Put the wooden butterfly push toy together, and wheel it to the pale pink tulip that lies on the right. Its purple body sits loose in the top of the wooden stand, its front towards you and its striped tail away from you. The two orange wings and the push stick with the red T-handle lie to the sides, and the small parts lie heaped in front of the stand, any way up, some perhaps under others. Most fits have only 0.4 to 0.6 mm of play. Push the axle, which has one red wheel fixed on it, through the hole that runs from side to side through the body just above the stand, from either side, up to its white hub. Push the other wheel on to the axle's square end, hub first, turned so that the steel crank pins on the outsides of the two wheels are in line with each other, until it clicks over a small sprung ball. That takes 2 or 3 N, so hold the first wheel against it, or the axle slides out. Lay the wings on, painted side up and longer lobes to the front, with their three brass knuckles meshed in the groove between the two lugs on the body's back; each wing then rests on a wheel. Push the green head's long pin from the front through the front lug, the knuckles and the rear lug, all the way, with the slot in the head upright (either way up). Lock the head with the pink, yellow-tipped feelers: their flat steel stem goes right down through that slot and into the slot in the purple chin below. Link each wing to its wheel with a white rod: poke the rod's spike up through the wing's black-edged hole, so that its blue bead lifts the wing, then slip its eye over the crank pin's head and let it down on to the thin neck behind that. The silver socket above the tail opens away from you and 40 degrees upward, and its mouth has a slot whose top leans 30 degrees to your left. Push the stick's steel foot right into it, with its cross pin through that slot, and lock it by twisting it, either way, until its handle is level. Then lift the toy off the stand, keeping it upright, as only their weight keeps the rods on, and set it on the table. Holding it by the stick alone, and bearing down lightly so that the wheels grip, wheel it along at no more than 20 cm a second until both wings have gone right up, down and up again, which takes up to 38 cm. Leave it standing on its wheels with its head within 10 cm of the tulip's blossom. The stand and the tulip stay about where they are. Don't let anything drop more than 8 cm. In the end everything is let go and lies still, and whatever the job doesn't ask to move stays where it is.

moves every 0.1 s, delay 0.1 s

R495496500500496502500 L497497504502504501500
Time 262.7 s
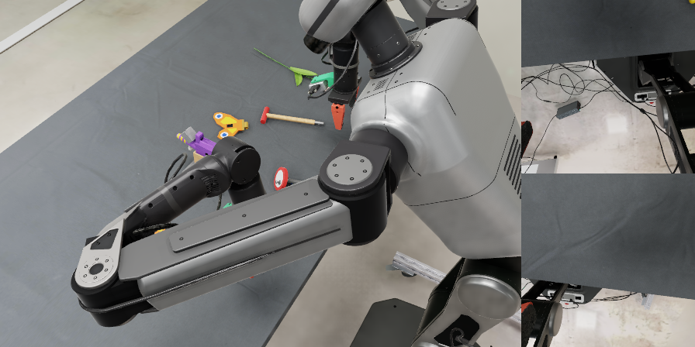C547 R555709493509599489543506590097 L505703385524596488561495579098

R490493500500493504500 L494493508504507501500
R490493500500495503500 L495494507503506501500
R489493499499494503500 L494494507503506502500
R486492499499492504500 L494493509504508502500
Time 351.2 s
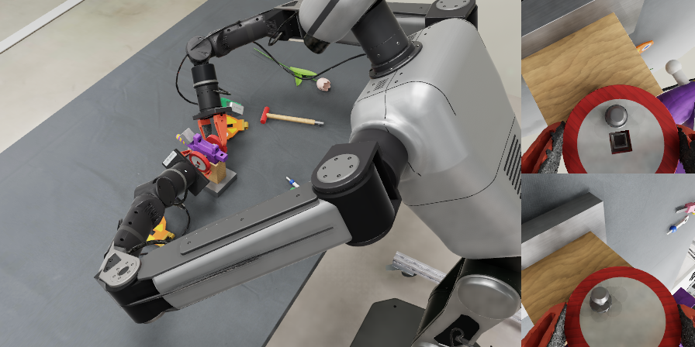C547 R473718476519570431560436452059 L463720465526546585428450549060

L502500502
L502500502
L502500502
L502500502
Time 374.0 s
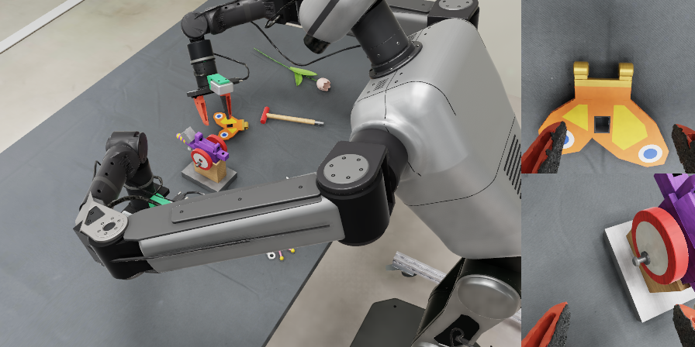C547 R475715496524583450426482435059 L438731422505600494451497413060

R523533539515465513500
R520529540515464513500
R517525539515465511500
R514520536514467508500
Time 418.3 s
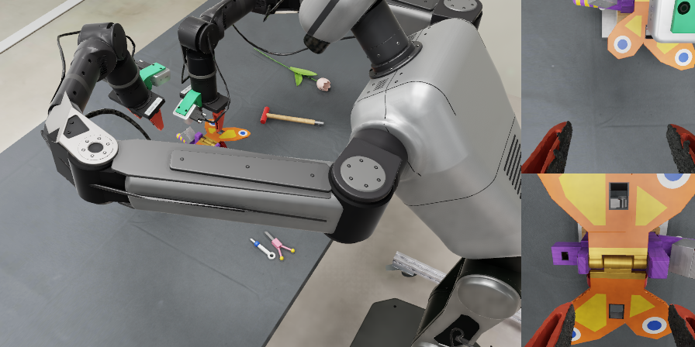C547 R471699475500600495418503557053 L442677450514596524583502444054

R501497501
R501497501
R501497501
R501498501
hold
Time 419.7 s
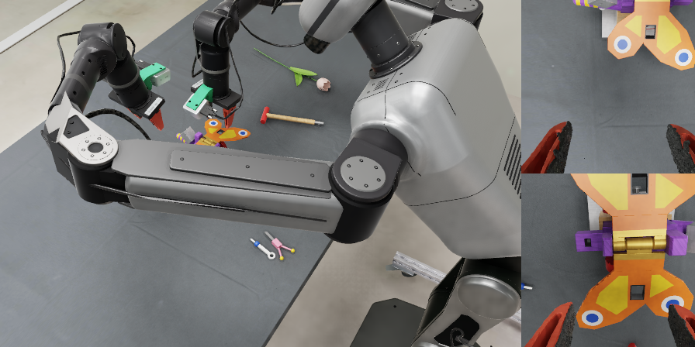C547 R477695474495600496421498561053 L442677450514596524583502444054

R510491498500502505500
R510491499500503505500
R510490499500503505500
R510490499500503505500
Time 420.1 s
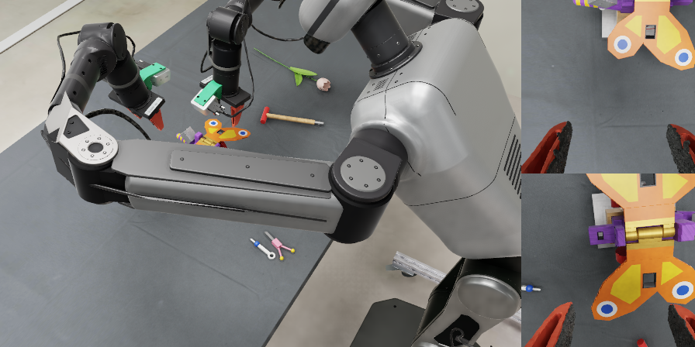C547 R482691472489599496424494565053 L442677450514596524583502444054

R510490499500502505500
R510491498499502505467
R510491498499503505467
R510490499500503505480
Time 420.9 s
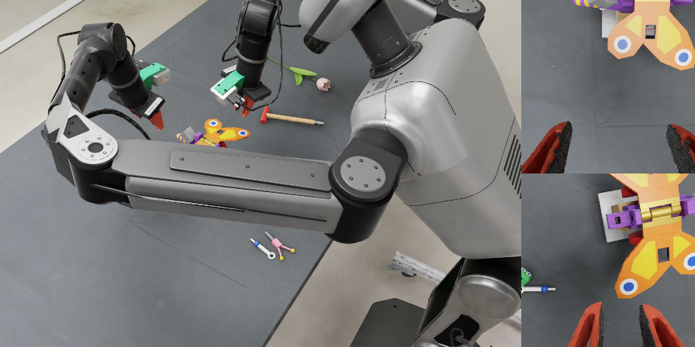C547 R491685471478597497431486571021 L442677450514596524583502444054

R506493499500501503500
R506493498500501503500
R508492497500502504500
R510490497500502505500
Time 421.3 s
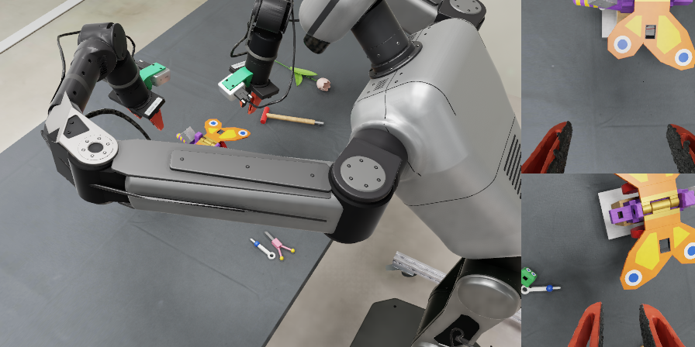C547 R495682470474596498434483573021 L442677450514596524583502444054

R510490498500502505500
R510490498500503505500
R511490497500503505500
R509491497500501505500
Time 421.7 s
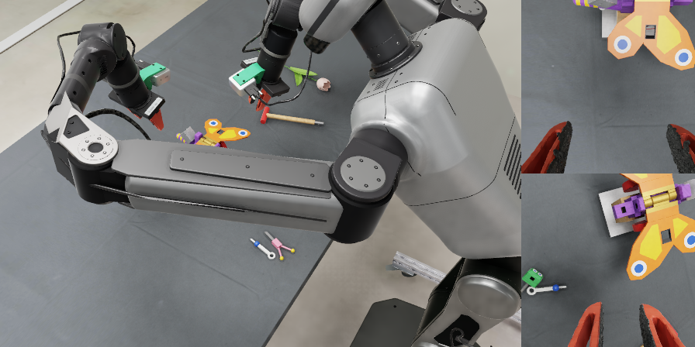C547 R499679469469595499438480576021 L442677450514596524583502444054

R508491497500501505500
R509490498500502505500
R511490497500502505500
R507492498500502504500
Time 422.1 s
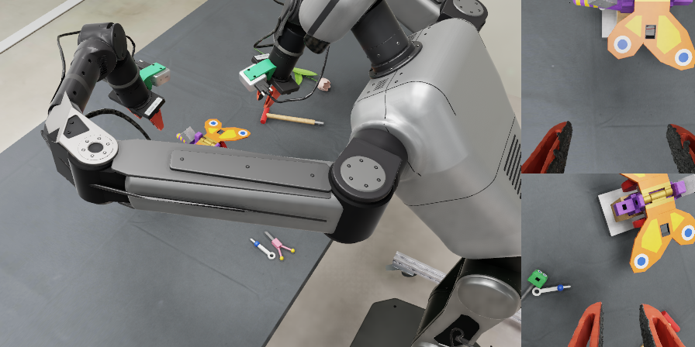C547 R504675468463593500443477579021 L442677450514596524583502444054

R502495499
R499498500
hold
hold
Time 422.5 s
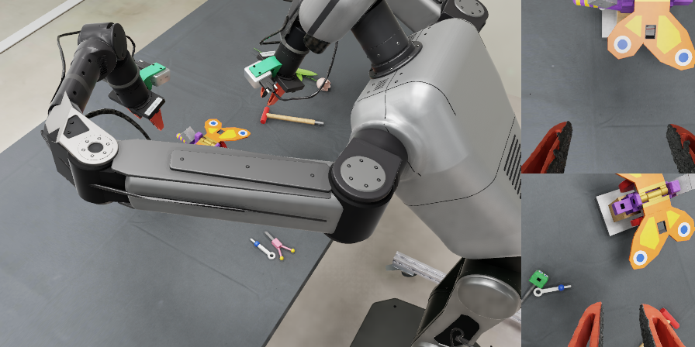C547 R504674468461592501444476579021 L442677450514596524583502444054

R499501499
R497504498499499501500
R496509496497499501500
R495515495495500501500
R495521494494500502500
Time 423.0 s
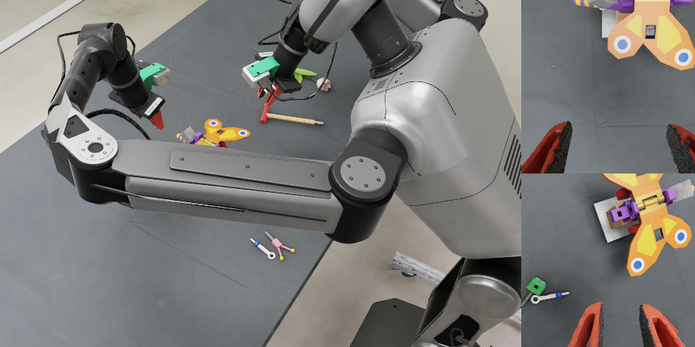C547 R502675467458591499445475579021 L442677450514596524583502444054

R494525492492500502500
R495530490491500502500
R496534490490501502500
R498537489490502502500
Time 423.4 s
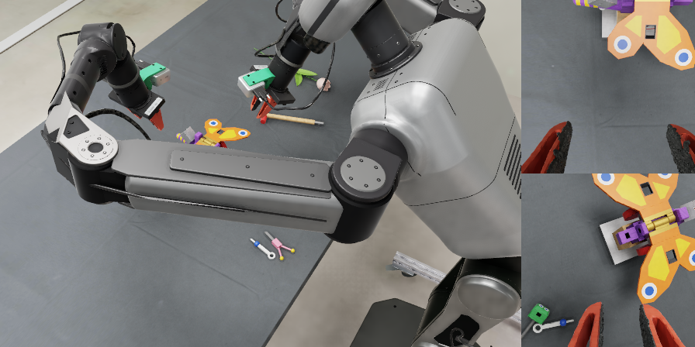C547 R498683465452587491446479582021 L442677450514596524583502444054

R500540489489503502500
R503542488489504503500
R506544488489505503500
R511545487488505502500
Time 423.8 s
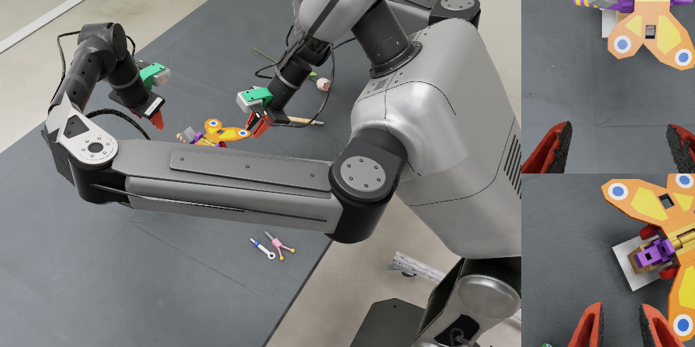C547 R495695461444581481451486586021 L442677450514596524583502444054

R514546488488507501500
R519546490489508501500
R523545490490508502500
R528544490491509501500
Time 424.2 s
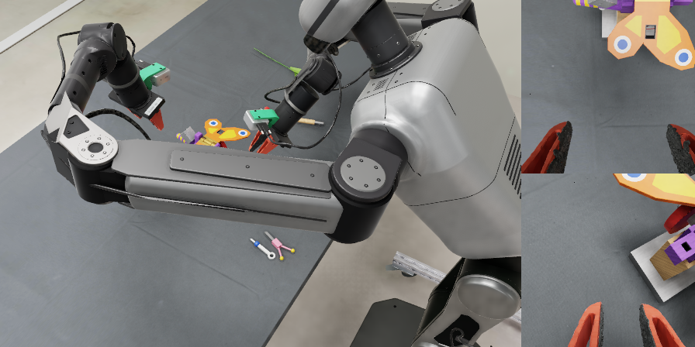C547 R498710457435572476461495592021 L442677450514596524583502444054

R532543491492510500500
R536540491493510500500
R540537493494510500500
R543534494495511499500
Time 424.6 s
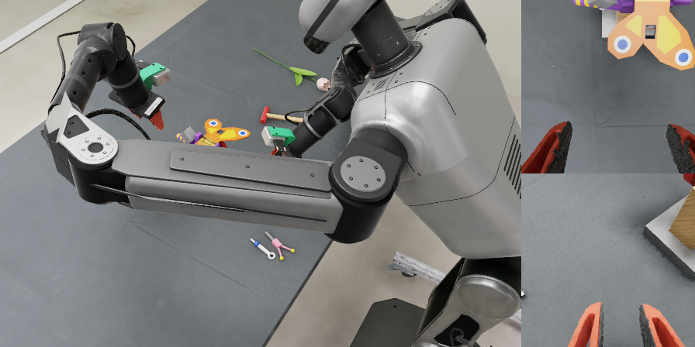C547 R507721455427565480474501597021 L442677450514596524583502444054

R545531495496511498500
R546527494497510498500
R546524495498509498500
R546520496498508498500
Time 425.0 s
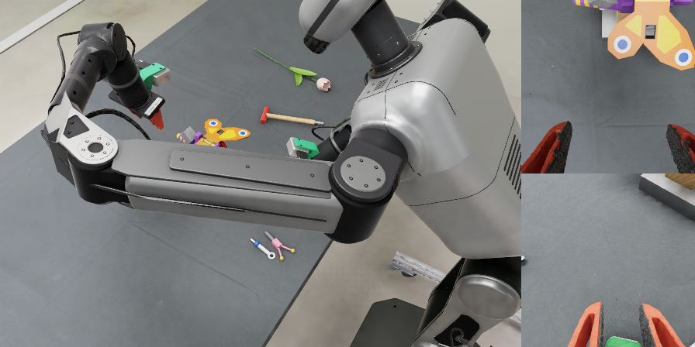C547 R518728455423563488487504599021 L442677450514596524583502444054

R545516496499508498500
R543513496500507497500
R540510496500506497500
R536507497500505498500
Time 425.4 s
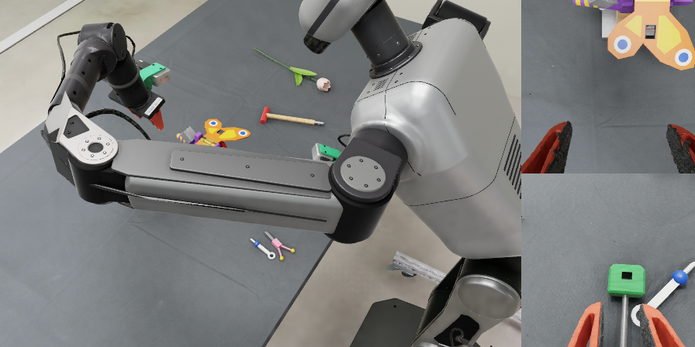C547 R532732455422562496498503600021 L442677450514596524583502444054

R531505498500504498500
R526504497500503497500
R519503497500503498500
R513502498
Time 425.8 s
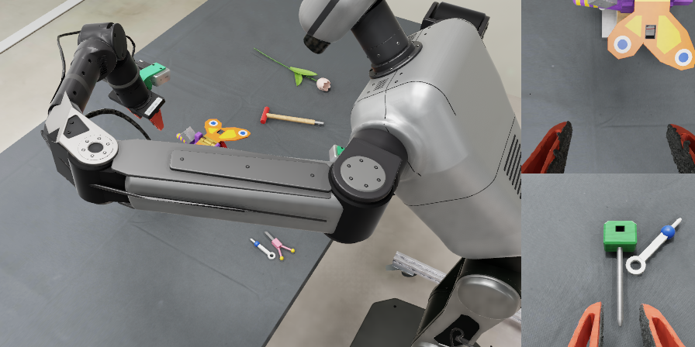C547 R541733455422562501503502600021 L442677450514596524583502444054

R508503498
R504502499
R502501499
R502501499
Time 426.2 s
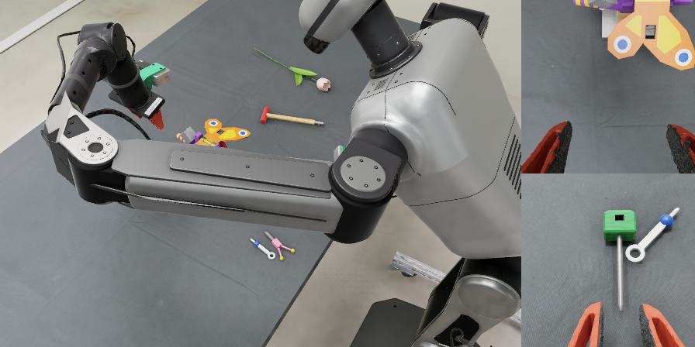C547 R543733455422563502504502600021 L442677450514596524583502444054

R502501499
R502501499
hold
hold
hold
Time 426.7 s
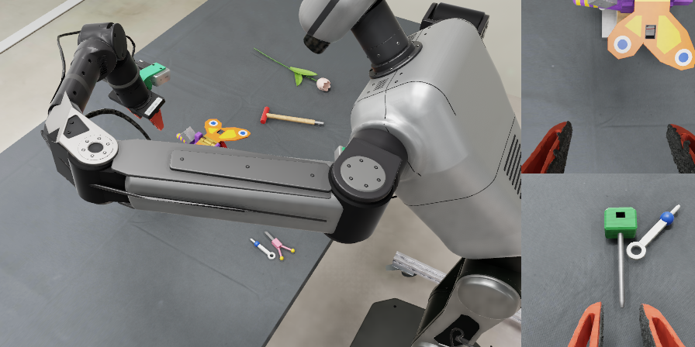C547 R543733455423563502505503600021 L442677450514596524583502444054

hold
R497503501
R494505501501500501500
R492507501
R492506501
R492505501
R492504501
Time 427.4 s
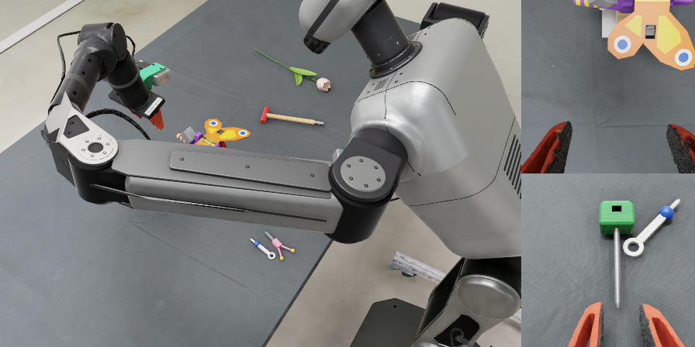C547 R542736455423564503505501600021 L442677450514596524583502444054

R492504500501499501500
R493502500
R494502500
R494502500
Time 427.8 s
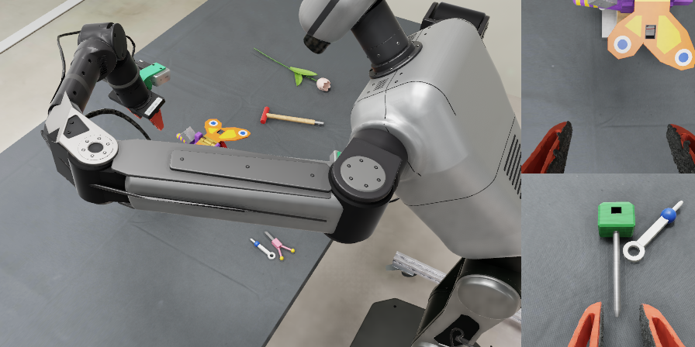C547 R541738456423563503504500600021 L442677450514596524583502444054

R493503500
R493502500
R494502500
R494501500
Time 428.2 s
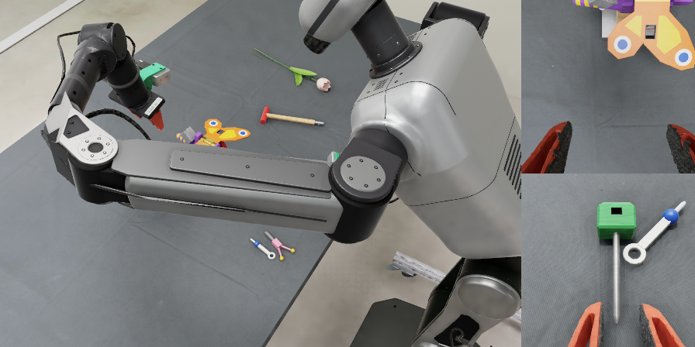C547 R540739456423563503504500600021 L442677450514596524583502444054

R495502499
R495502499
R495502499
R495501500
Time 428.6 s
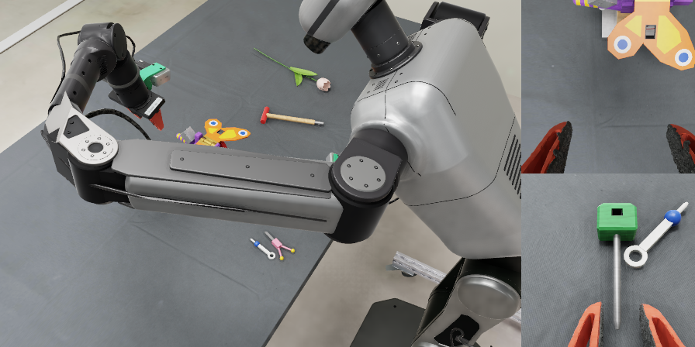C547 R539739456423563503504500600021 L442677450514596524583502444054

R495501500
R495501500
R495501500
R495501500
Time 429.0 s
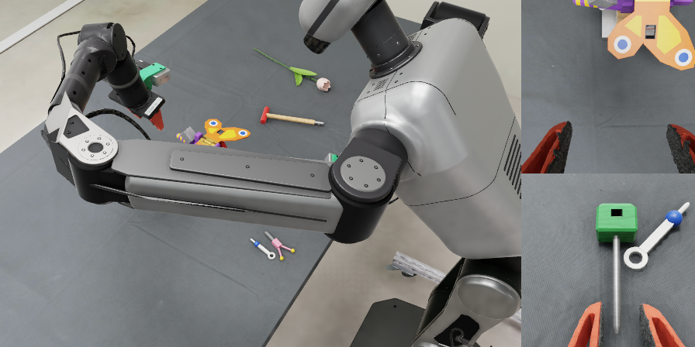C547 R538740456423563503504500600021 L442677450514596524583502444054

R495502500
R495502500
R496501499
R496499499
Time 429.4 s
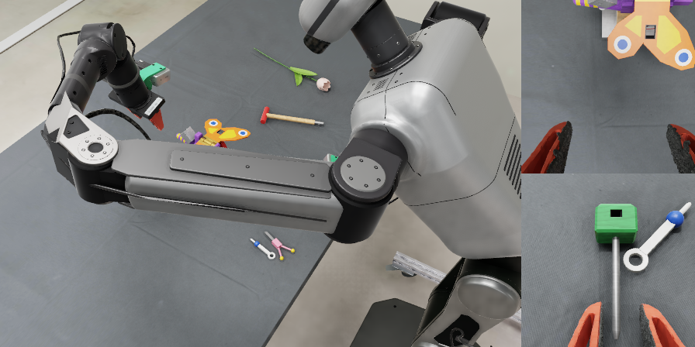C547 R538741456423563503504500600021 L442677450514596524583502444054

R497499499
R497500500
R497500500
R498500500
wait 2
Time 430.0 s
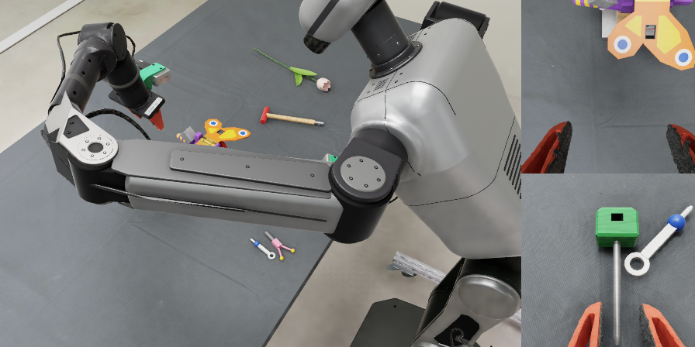C547 R537741456422563503504500600021 L442677450514596524583502444054

hold
R499500500
R498501500
R497501500
R497501500
R497501500
R498501500
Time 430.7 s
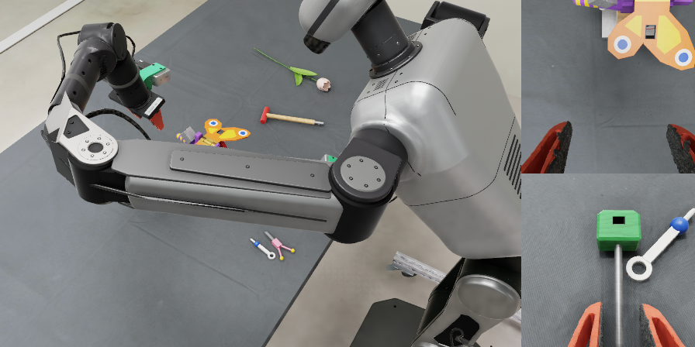C547 R536741456422563503504500600021 L442677450514596524583502444054

R498501500
R497501500
R497501501
R497501501
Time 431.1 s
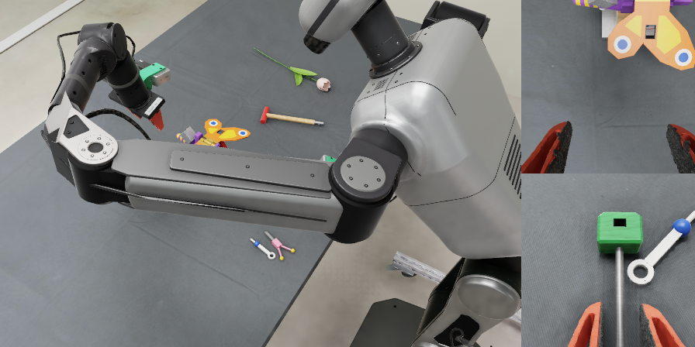C547 R535741456422563503504500600021 L442677450514596524583502444054

R498501501
R497501500
R498501500
R499500500501500501479
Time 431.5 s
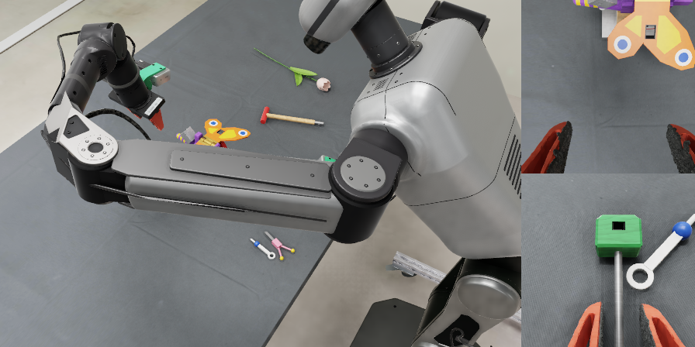C547 R534742456422563503504500600021 L442677450514596524583502444054

R500500500501500501479
R501500499500500500491
hold
hold
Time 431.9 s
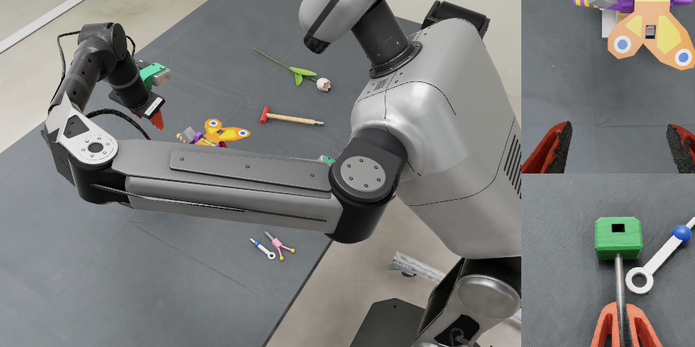C547 R534742456422562503504500600004 L442677450514596524583502444054

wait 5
R500494500
R500488500
R499484500
R498484500
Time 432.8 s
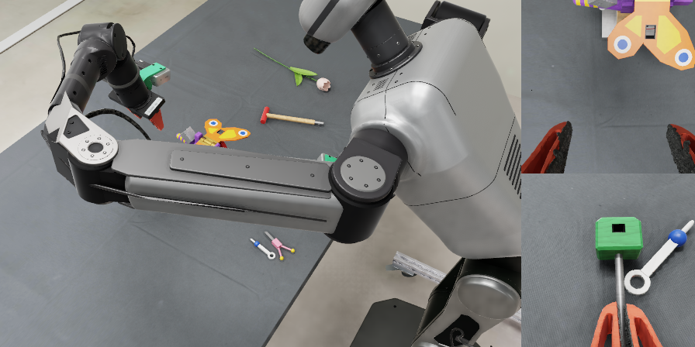C547 R534739456422563503504500600004 L442677450514596524583502444054

R497484500
R495483500
R495483500
R495485499
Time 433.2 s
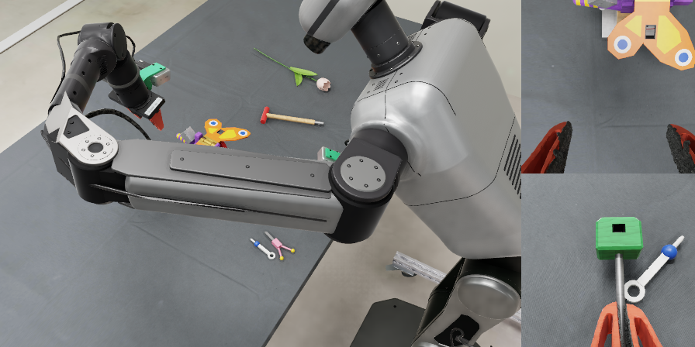C547 R534733456422563503504500600004 L442677450514596524583502444054

R492487500
R489488500
R488488500
R491492500517486501497
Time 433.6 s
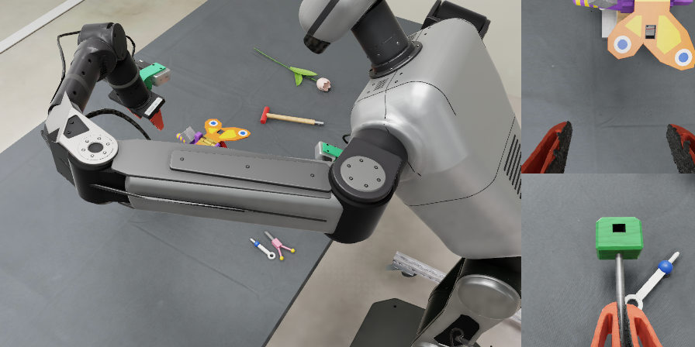C547 R531730456423563503505500600004 L442677450514596524583502444054

R495495500533473500497
R498498500538470499497
R499499500538470499497
R499499500538470499497
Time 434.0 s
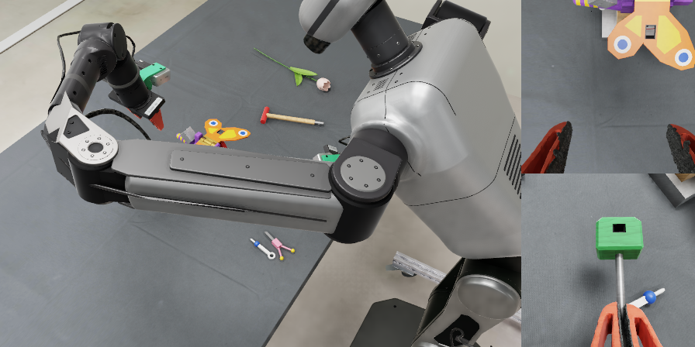C547 R530728456422562503464451579004 L442677450514596524583502444054

R500500500538470498497
R501500499538470498497
R501501499538470498497
R501502500521483499497
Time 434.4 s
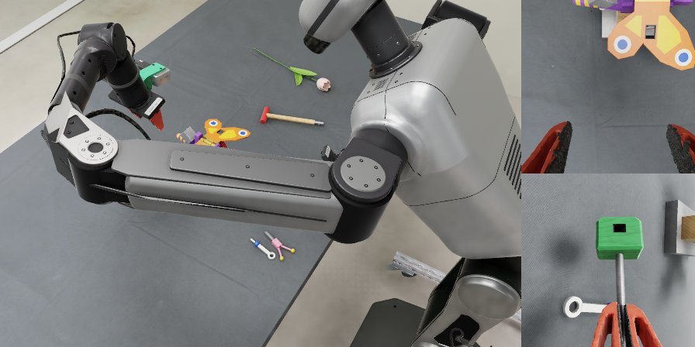C547 R529727456422562503441424526004 L442677450514596524583502444054

R501502500505496499497
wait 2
R498499501501499501497
R492496502505495504497
R483492503511489509497
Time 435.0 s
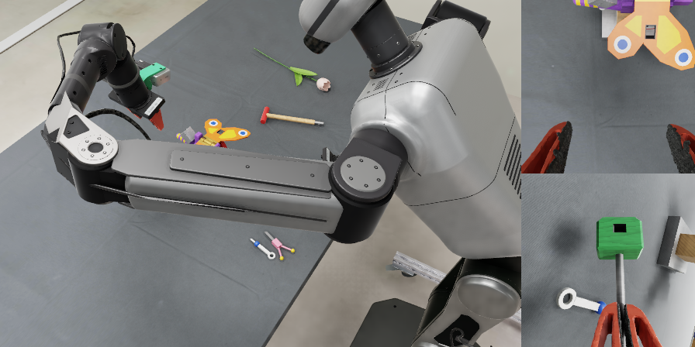C547 R529727455421561502439421509004 L442677450514596524583502444054

R476487505517485514497
R471483508522482517497
R470480508527479519497
R470477508531477522497
